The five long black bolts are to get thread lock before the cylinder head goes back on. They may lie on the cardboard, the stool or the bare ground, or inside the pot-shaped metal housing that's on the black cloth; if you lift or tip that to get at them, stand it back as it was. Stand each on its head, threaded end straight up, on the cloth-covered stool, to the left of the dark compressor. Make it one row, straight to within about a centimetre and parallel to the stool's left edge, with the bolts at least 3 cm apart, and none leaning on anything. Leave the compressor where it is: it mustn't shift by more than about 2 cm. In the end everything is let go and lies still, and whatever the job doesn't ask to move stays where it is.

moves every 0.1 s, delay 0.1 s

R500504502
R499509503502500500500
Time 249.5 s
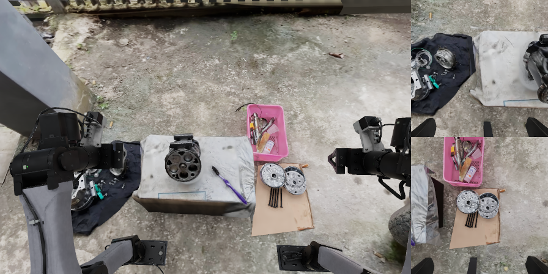C563 R601641305501590544600499499092 L423638307499588547600502499092

R498524508504500499496
R497533512508500498495
R496541517513501498488
R496544524517501497490
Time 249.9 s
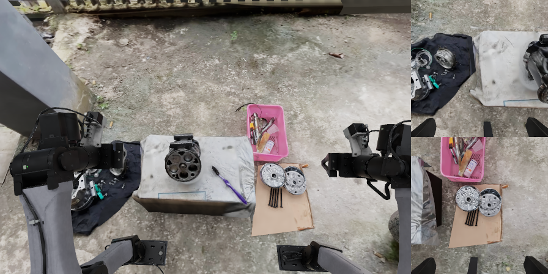C563 R600654305500591541600500500086 L423638307499588547600502499092

R497548528519502497486
R499548531520503497491
R500548531520504497487
R500547531519504497491
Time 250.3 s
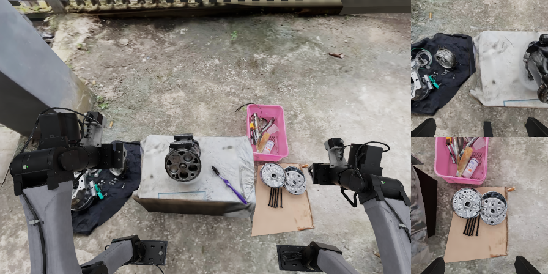C563 R598677307501589546600499500069 L423638307499588547600502499092

R500547528518504498487
R500547526517505498492
R501551522514505499488
R500553518511505499492
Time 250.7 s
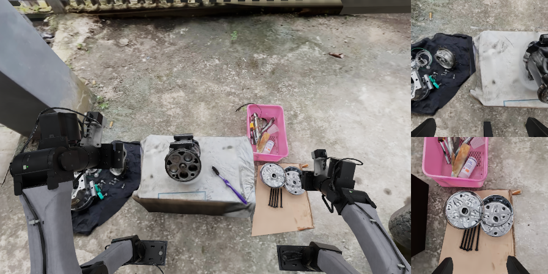C563 R597702309503585552600499497051 L423638307499588547600502499092

R501552514509505499487
R500550511509505499491
R501548507508506499486
R500547503507506499491
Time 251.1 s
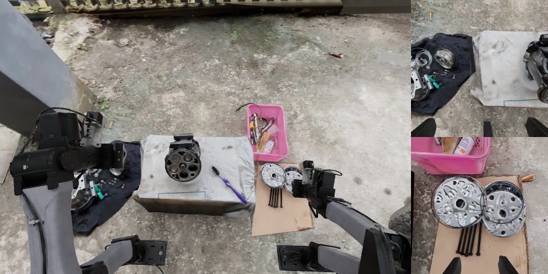C563 R596722305503587549600499494036 L423638307499588547600502499092

R501543501507506499488
R501540500507506499492
R501536499508506499494
R501533499509505499500
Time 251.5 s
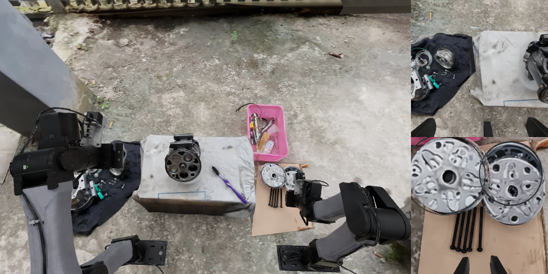C563 R595742297504590543600500490022 L423638307499588547600502499092

R500531503510505498500
R500529507510504498500
R501525515510503498500
R502524519509503498500
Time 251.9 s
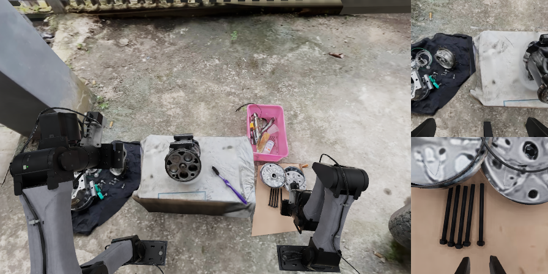C563 R593758289505592539599499488021 L423638307499588547600502499092

R503516523509503498500
R502511517507502498500
R502503510504502499500
R502502507503502499500
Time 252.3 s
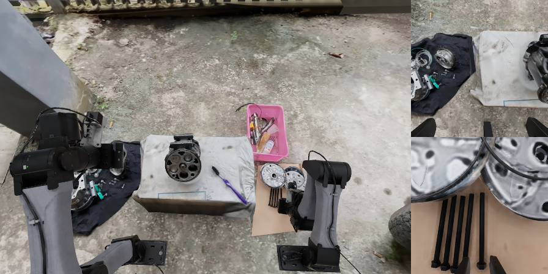C563 R594763294507589545599499487021 L423638307499588547600502499092

R502501506
R502501505
R502502504
R502502503
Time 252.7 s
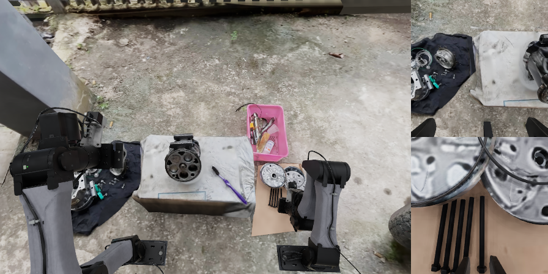C563 R594762295507589546599500487021 L423638307499588547600502499092

R502502503
R502502502
R502502502
R502502502
R502502502
R502502502
R502502502
R501502502
R501502502
R501502502
R501502502
R501502502
R501502501
R501502501
